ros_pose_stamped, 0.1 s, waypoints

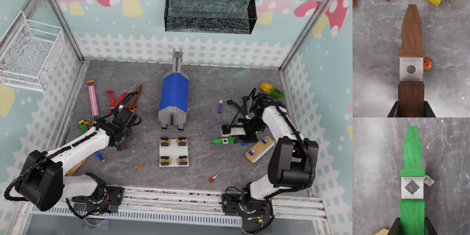R 251 -257 88, -6 36 -93, 99 17 0, 24. L 239 237 68, 38 15 -91, 31 -95 -3, 24. Camera -145 -12 944, 49 2 -87, 6 -100 1
right_pose: {position: {x: 0.2505, y: -0.2567, z: 0.0882}, orientation: {x: -0.633, y: -0.752, z: -0.119, w: 0.139}}
right_gripper: {position: 0.0237}
left_pose: {position: {x: 0.2393, y: 0.2369, z: 0.0684}, orientation: {x: -0.966, y: -0.152, z: -0.202, w: 0.046}}
left_gripper: {position: 0.0236}

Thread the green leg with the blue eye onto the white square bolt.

right_pose: {position: {x: 0.2500, y: -0.2561, z: 0.0885}, orientation: {x: -0.632, y: -0.753, z: -0.119, w: 0.139}}
right_gripper: {position: 0.0011}
left_pose: {position: {x: 0.2462, y: 0.2218, z: 0.0597}, orientation: {x: -0.966, y: -0.155, z: -0.203, w: 0.041}}
left_gripper: {position: 0.0001}
